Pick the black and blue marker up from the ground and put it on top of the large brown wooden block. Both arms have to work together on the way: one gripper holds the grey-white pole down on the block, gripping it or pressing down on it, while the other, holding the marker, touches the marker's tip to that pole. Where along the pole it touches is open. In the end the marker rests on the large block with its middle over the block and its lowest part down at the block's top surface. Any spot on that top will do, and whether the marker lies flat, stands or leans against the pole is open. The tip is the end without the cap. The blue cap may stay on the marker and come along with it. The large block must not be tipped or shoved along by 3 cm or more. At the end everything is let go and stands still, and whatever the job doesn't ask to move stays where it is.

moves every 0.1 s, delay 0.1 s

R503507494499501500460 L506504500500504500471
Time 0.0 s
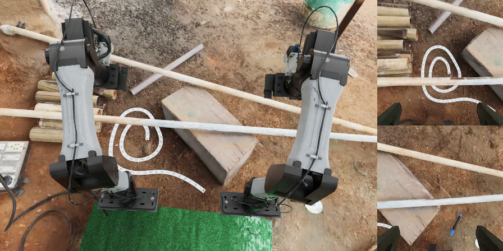C559 R575635367504588547600500491092 L443637374503586551600498498093

R506513488499503500460 L513508500500509500471
R511525476498505501475 L526515500501517499486
R515531468498507500492 L537517499502525499500
R517542460497508501500 L548522496503532499500
R518549458497509501500 L554525496504537498500
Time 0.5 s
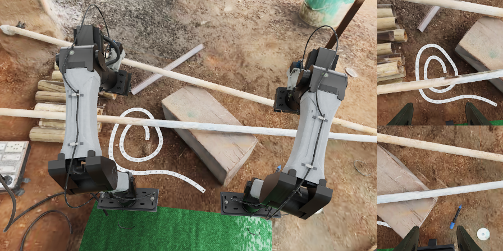C559 R580646358507591541598500483046 L451644375511587548598497482064

R518556458496509502500 L557528495503540498500
R517558460496508502500 L557529495503541498500
R516561464496507502500 L557530495503542497500
R515562466496507502500 L556532495503542497500
R513565470496506502500 L556535495502542497500
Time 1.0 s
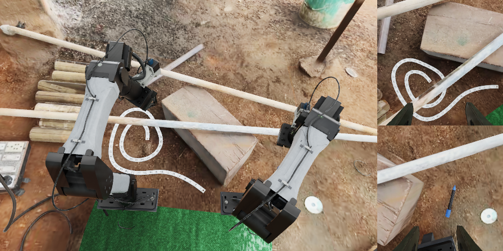C559 R589671340513594532593500464046 L473658373535586538577497437064

R511567474496506502500 L555538495502543497500
R508570480496507502500 L553539494502543497500
R506572483496508503500 L551539494502543497500
R503566488495508503500 L545536493502539497500
R500561490493508504500 L539533493502535496500
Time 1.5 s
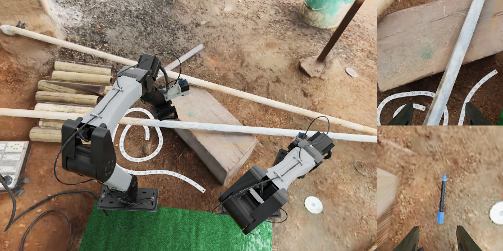C559 R595701331516595526588498452046 L493675372550585515534496406064

R499546494494507503500 L529525494502528496500
R498535496495507503500 L522519494502523496500
R498519498497505501500 L515510495502515496500
R497509497498504501500 L510503496502509496500
R499503498 L507500497501505497500
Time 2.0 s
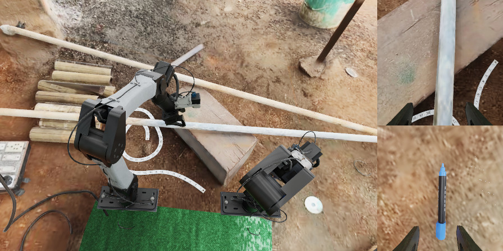C559 R595717329513597519584499446046 L501684370554584500506497400064

L506500496500504497500
L506500496499503497500
L506500496499503497500
L506500497499502498500
L506500497499502498500
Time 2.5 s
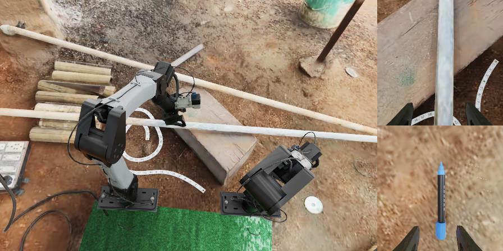C559 R595718329514597519583499445046 L501684370554584500504498400064

L505500497499502498500
L505500497499502498500
L505500497499502498500
L505500497499502498500
L505500497499502498500
L505500498
L503500498
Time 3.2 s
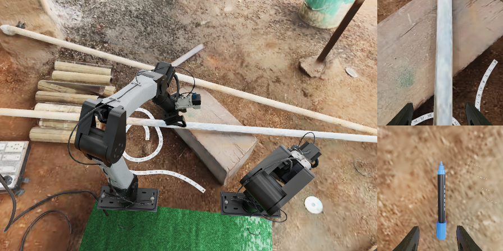C559 R595718329514597518583499444046 L502684369555584499503497400064

L502499499
hold
hold
R501508502
R502516503
R501525502
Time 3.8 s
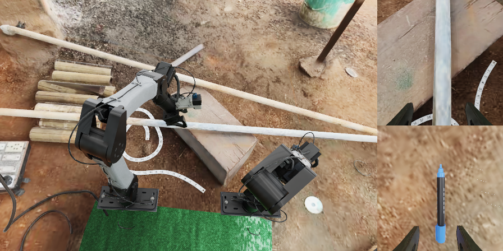C559 R596719330515597519583498445046 L503684369556583498502497400064

R500530502499502502500
R499528501
R498524500498502502500
R499516500
R499511499
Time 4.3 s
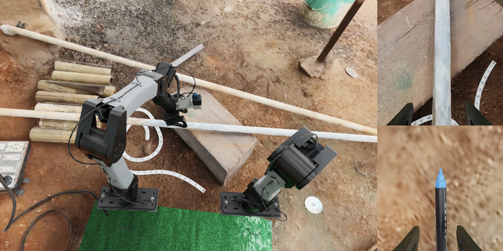C559 R597730331515597519583498444046 L503684369556583498502497400064

R499506499
R500503499
hold
hold
hold
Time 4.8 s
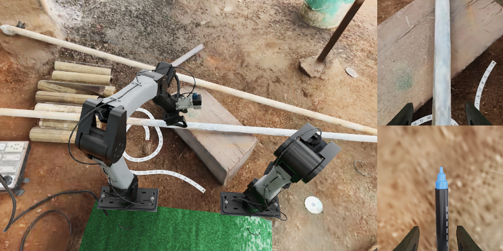C559 R597733331514597518582498443046 L503684369556583498502496400064

R500500500500500500460
R501501500500500500460
R501501500500500500477
R500502500500500500488
R500502500500500500488 L502504500
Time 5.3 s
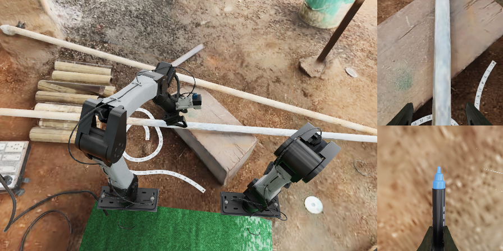C559 R597733331515597518582498443012 L503684369556583498502496400064

R500502500500500501488 L505508500
R499493501 L509515499
R499484502 L511523497
R498465506 L511528496497499501500
R501449515503500497490 L511529496496499502500
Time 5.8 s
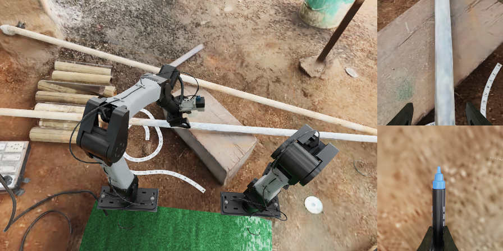C559 R594731329510598514583500444012 L507688369557582499499500400064

R500433522506498493490 L509526496496498502500
R492426522506496493490 L507523497497498502500
R479428519506492494490 L503518497497497502500
R471431518506488495490 L501515498497497502500
R460438516506487496490 L499511499498497503500
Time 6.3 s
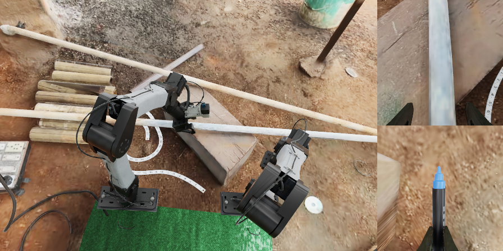C559 R584707332509598515589499454012 L511695368558582497497499400064

R453443514506487497490 L498509499498497503500
R445453513506488498490 L497508500498497503500
R441460512506490499490 L496508500498497503500
R443472512505494499490 L496508501499497503500
R448482513504498500490 L496507501499497502500
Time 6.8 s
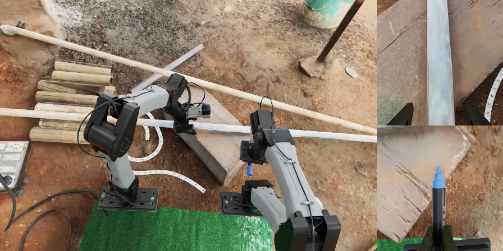C559 R558689337504598521599498487012 L512696368558582497497498400064

R459494515503504500490 L496507500499497502500
R466499519505507501490 L496507500499497503500
R477500518505508501490 L496506500499497503500
R485500516505507501490 L496505501499498502500
R492495513505505501490 L496505501499498502500
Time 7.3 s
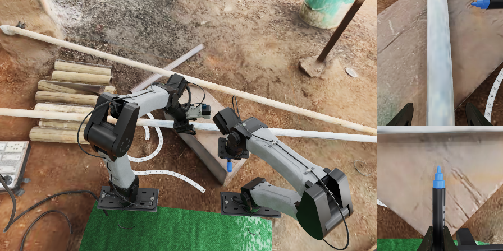C559 R542692341505598519599497490012 L512696368558582497498498400064

R496493509504503501490 L496505501499498502500
R498492507503502500490 L496505501499498502500
R498492507503501500490 L496505501499498502500
R498491507504501501490 L496505501499498502500
R498491507504500501490 L496505501499498502500
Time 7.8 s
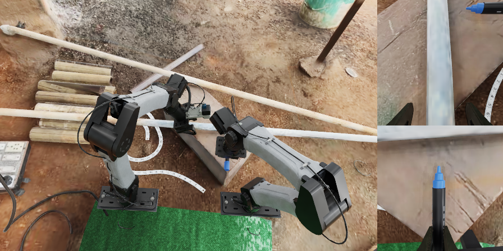C559 R541693341506598519599497486012 L512696368557582497498498400064

R498490507504500501490 L497505501499498502500
R498491507504500501490 L497504500
R498491507504500501490 L498502500
R498490507504500501490
R498490507504500501490
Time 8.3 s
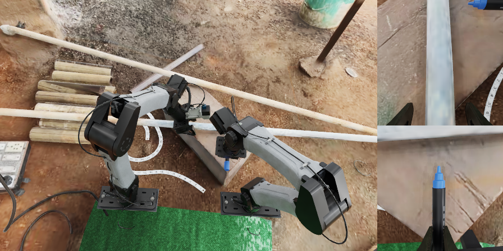C559 R541693341506598519599497486012 L511697368556583497499497400064

R498490507504500501490
R498491507504500501490
R498490508504500501490 L500500501500500500460
R497490509504500501490 L500500501500500500460
R497490513504500501490 L500500500500500500473
R498491517503500501490 L501499500500500500489
R498492518 L501499500500500500489
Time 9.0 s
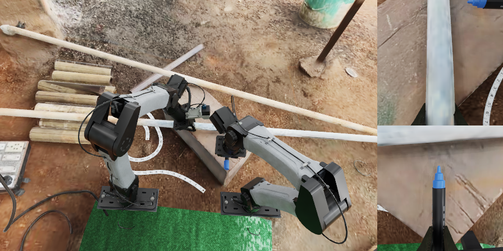C559 R541692343506598520599497486012 L511697368556583497499497400027

R499492518 L500500501500500500489
R499492518503499501490
R498492518503499501490
R498493516
R498494515 L500501501
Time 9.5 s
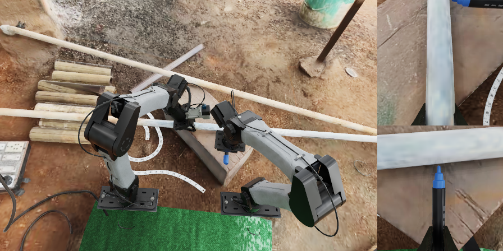C559 R541692348506598521599497485012 L511697368556583497499497400027

R499495513 L501501501
R498494514 L501501500
R498494514503499501490
R498494515503499501490
R499493515504499501490
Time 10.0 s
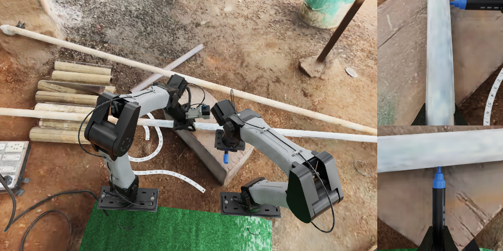C559 R541693348506598519599497486012 L511697368556583497499497400027

R499493516504499501490
R499492510505500501490
R499491504505500501490
R499491498506500500490
R500492493506500500490
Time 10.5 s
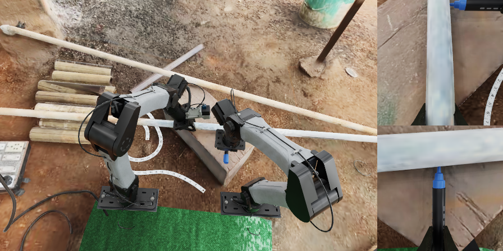C559 R541693348505598519599497487012 L511697368556583497499497400027

R501499490505501500490 L500500500
R504509487 L500499500
R505514491
R503513498
R503511500
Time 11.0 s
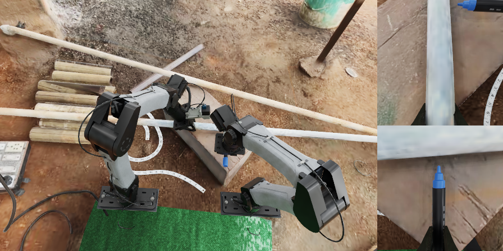C559 R540693346504597524599499487012 L511697368556583497499497400027

R503509500
R504508499
R504505499
R504504498
R504503498
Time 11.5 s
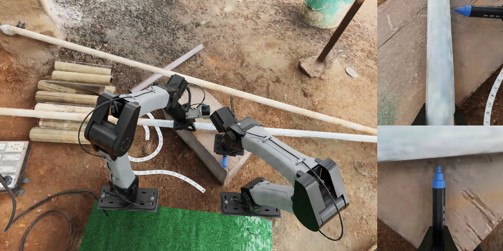C559 R540695346504597525599499486012 L511697368556583497499497400027

R504504498
R504503498
R504504498
R504503498
R504503498
R504503498
R504503498
R504503498
R503503499
R502502499
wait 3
R501501500501500500540 L500499501501500500540
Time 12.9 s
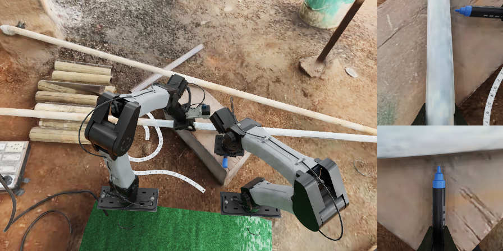C559 R541696346505597524599498486012 L511697368556583497499497400027

R501500500501500500540 L500499500501500500540
R501500500501500500535 L500499501501501500540
R500499501501500500510 L500499501501501500518
L500499501501501500508
R499498501 L501497501
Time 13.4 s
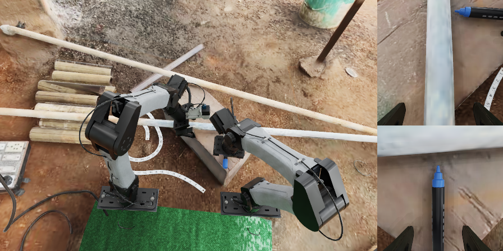C559 R541697346506597524599498486059 L511698368556583496500495400083

R499498501 L501497502
R499498501 L501497502503501499500
R499497501 L501496503503501499500
R498496501 L500495503503501499500
R496484501 L500486505503502499500
R495472501 L500477506503502499500
R493448503 L494460507504502498500
R493430505504500503500 L487449508505502498500
R494431506506500504500 L476442506507502497500
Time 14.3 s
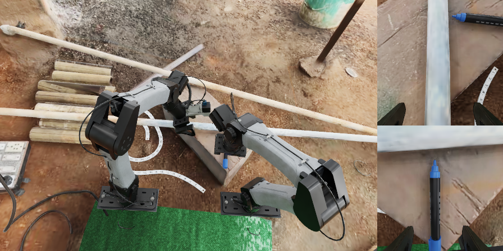C559 R542688344508598520599494486059 L510693367553584492501490401083

R496440505506500504500 L471439503510503495500
R497463503504500503500 L471449499510504495500
R497479504503500503500 L474459497510505495500
R497489503 L486474498509506495500
R498490502 L495482500508506495500
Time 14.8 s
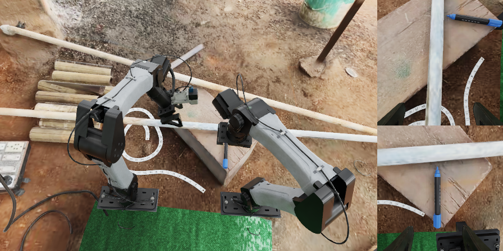C559 R541673344507597523599497486059 L497676367553584494504491401083

R497490501 L501486501507505496500
R497490501 L501487501506504496500
R497491502 L501488501506503496500
R497490502 L501489500506503496500
R497490502 L501489500506503496500
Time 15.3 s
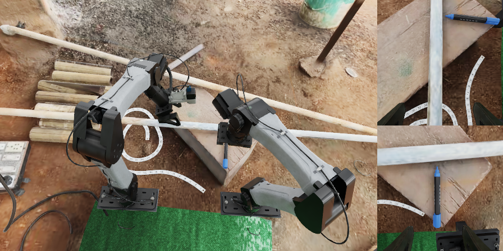C559 R541673344507597523599496486059 L497675367554584494501493400083

R497491502 L501489499505503497500
R497491502 L500489499505503497500
R497491502 L500489500505503497500
R497491502 L501489500505503497500
R497491502 L501489501505502497500
R497491502 L501489501506502496500
R498493501 L501490501505502497500
R499496500 L500490499505502497500
R499498500 L500490499505502497500
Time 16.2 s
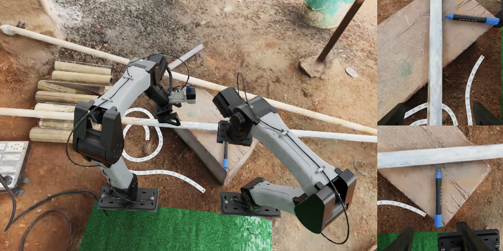C559 R541671345506597525599498486059 L497675367554584494501493400083

R499498499 L500490499505502497500
R499498499 L500490499505502497500
R499498499 L500490499505502497500
R499498500 L501490499505502497500
R499498500 L501492499504502497500
L501495500502502498500
L500498500
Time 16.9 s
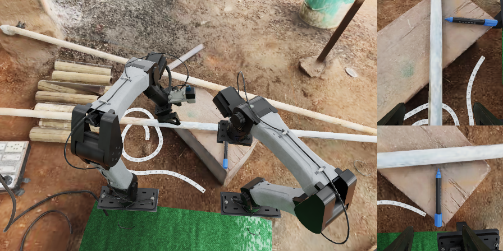C559 R541670345506597525599498486059 L497673367555583496500495400083

L500498500
hold
hold
hold
hold
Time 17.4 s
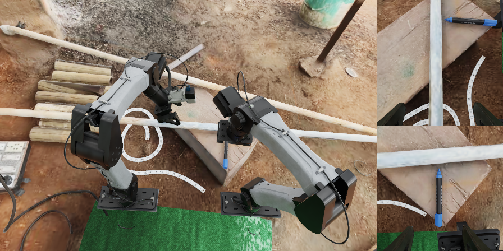C559 R541670345505597525599498486059 L497673367556583496499496400083

hold
hold
hold
hold
hold
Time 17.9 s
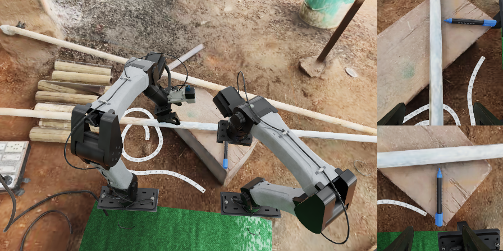C559 R541670344505597524599498486059 L497672367556583496499496400083

hold
hold
hold
hold
hold
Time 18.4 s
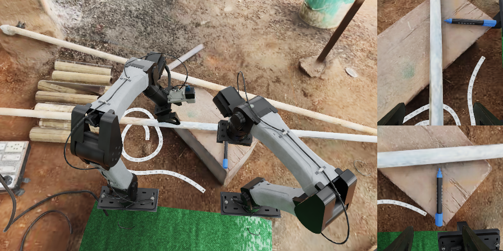C559 R541670344505597524599498486059 L497672367556583496499496400083

hold
hold
